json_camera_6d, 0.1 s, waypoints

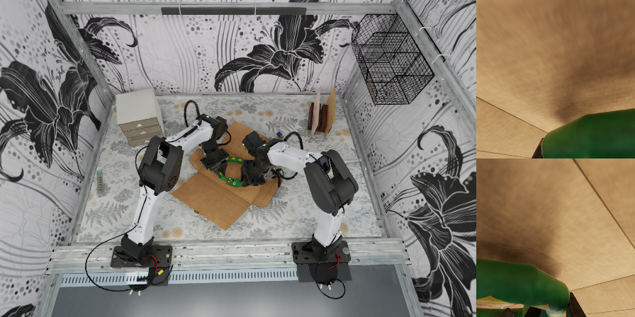R 24 95 991, -41 54 73, 24 84 -49, 19. L -69 63 1008, 24 77 60, 84 -47 27, 18. Camera 936, 2 -50 -87
{"right": {"position": [0.024, 0.095, 0.991], "rotation": [0.879, 0.020, 0.476, 0.244, 0.839, -0.486], "gripper": 0.019}, "left": {"position": [-0.069, 0.063, 1.008], "rotation": [-0.492, -0.433, 0.755, 0.837, -0.475, 0.273], "gripper": 0.018}}

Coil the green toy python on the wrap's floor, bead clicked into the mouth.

{"right": {"position": [0.017, 0.099, 1.001], "rotation": [0.867, 0.027, 0.497, 0.247, 0.843, -0.478], "gripper": 0.000}, "left": {"position": [-0.073, 0.070, 1.018], "rotation": [-0.496, -0.440, 0.749, 0.839, -0.464, 0.283], "gripper": 0.000}}
